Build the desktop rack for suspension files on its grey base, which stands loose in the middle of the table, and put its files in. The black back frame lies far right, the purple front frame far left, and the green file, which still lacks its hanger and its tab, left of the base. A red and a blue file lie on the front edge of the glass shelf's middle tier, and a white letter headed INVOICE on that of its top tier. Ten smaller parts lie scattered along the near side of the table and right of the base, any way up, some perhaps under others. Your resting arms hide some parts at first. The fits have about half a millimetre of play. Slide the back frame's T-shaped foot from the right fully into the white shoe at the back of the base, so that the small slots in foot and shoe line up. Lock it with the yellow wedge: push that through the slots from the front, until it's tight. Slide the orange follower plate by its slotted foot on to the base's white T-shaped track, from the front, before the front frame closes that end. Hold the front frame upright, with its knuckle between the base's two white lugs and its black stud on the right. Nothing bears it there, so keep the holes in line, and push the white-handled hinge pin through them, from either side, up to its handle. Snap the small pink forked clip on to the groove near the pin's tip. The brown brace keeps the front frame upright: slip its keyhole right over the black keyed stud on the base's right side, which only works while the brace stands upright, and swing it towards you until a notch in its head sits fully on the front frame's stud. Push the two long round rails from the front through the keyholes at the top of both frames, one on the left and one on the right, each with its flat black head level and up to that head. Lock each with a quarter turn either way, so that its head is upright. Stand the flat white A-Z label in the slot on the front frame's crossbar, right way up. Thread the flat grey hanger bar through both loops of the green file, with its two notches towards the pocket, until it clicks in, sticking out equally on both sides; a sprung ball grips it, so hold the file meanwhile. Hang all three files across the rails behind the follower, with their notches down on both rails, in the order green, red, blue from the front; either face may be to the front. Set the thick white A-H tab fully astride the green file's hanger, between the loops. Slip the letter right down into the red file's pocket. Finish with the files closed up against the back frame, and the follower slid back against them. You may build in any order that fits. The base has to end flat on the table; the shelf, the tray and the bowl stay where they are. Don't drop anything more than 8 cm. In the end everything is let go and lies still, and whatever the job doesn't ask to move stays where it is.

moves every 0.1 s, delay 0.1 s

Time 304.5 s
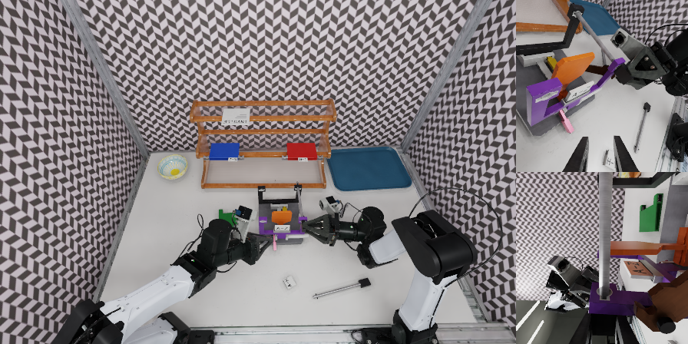C549 R529682354401502514502600500027 L503680343578543546563448442025

R507498492501496500500
R513498491501496500500
R517497490502495500500
R518495489502494501500
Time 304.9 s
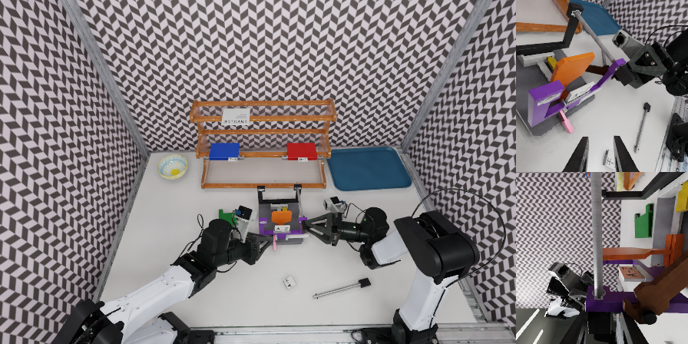C549 R532684356402503518502600498032 L503680343578543546563448442025

R517495486503492501500
R510494484505492499494
R502493479508490497494
R498492477511490495500
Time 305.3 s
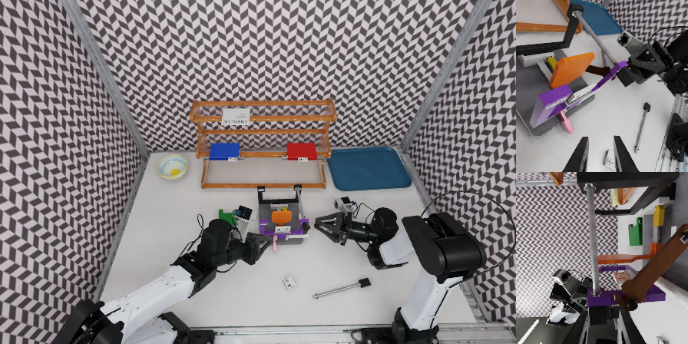C549 R539685358403504525503600496028 L503680343578543546563448442025

R498493477513490494500
R498498477512491492500
R498501477512492491500
R499502477511492490500
